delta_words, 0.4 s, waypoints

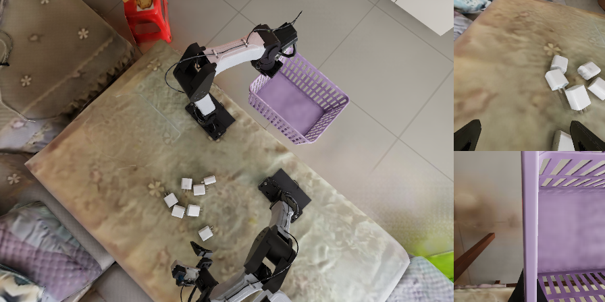R 156 862 452, 17 98 12, 74 -5 -67, 3. L -147 882 -236, -64 52 57, 59 -14 79, 92. Camera 987, 0 99 15, 100 0 0

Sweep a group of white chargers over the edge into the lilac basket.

R right 5 down 92 near 9 tipnear 2 tipright 2 close 3 L left 33 down 37 away 1 cw 13 tipleft 10
